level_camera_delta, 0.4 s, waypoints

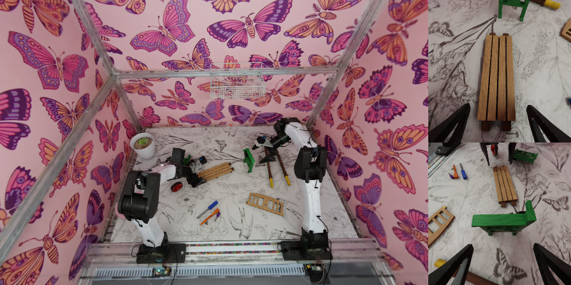R 223 786 562, -73 65 -21, -27 1 96, 92. L -80 840 475, 64 72 27, 40 -2 -91, 88. Camera 887, -1 77 64, 100 2 0

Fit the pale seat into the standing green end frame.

R484510498500501500500 L522520512501500500500
